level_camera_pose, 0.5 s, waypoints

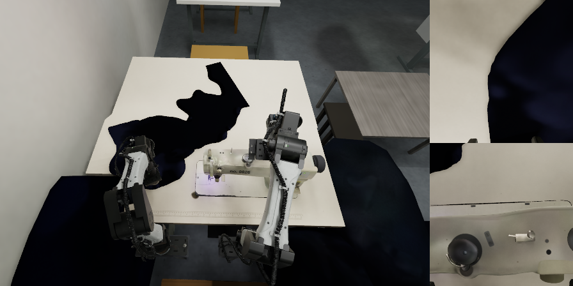R 190 633 359, 2 88 48, 100 1 -5, 94. L -257 874 346, -2 100 2, -44 -3 90, 38. Camera 953, 1 85 52, 100 -2 0
R547658340502588548600501495094 L436719336498600502456497590038

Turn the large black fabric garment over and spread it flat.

L436719335500600500455500589037
